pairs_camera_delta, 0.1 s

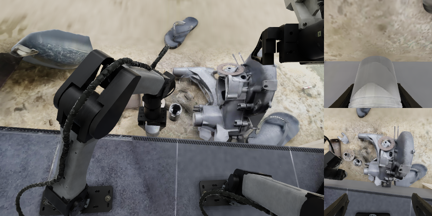R 251 -116 395, -6 -5 100, 100 -3 6, 93. L -37 78 707, -4 66 75, 100 5 1, 58. Camera 776, 3 -41 -91

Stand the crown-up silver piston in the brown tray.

L: position x=-20 y=-22 z=+15 rotation rx=+0.0 ry=-0.8 rz=-0.5 grip=-41
